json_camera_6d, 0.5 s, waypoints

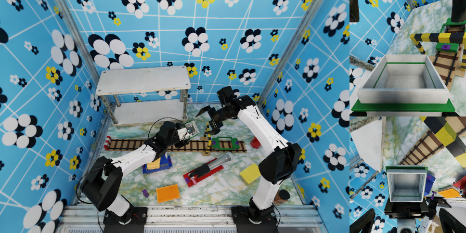R 138 40 801, -64 39 66, 44 89 -10, 94. L 58 83 852, 62 -22 76, 44 89 -10, 75. Camera 894, -1 -64 -77
{"right": {"position": [0.138, 0.040, 0.801], "rotation": [0.627, -0.224, 0.746, 0.442, 0.891, -0.103], "gripper": 0.094}, "left": {"position": [0.058, 0.083, 0.852], "rotation": [0.654, -0.393, -0.646, 0.436, 0.894, -0.102], "gripper": 0.075}}

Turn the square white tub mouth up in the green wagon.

{"right": {"position": [0.114, 0.043, 0.825], "rotation": [0.631, -0.237, 0.739, 0.426, 0.902, -0.074], "gripper": 0.094}, "left": {"position": [0.058, 0.080, 0.852], "rotation": [0.652, -0.395, -0.647, 0.448, 0.889, -0.092], "gripper": 0.064}}
